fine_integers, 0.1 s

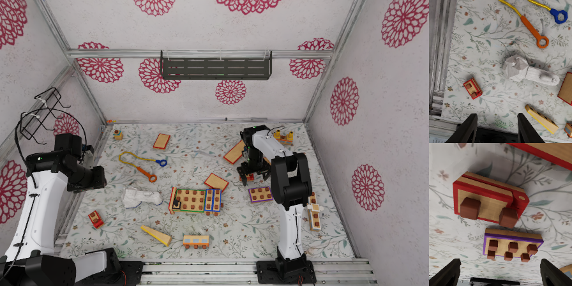R 335 -225 66, -24 -6 -97, 29 -96 -2, 91. L 237 350 223, 29 6 -95, 20 -98 0, 45. Camera -130 -65 890, 63 1 -77, 0 -100 -1
33548,-22531,6641,30629,4635,-3836,9065,23651,35038,22331,-30626,-3134,-4708,4548

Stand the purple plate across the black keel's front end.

32718,-23476,6934,30886,3419,-3829,9180,23660,35029,22340,-30624,-3127,-4729,4600
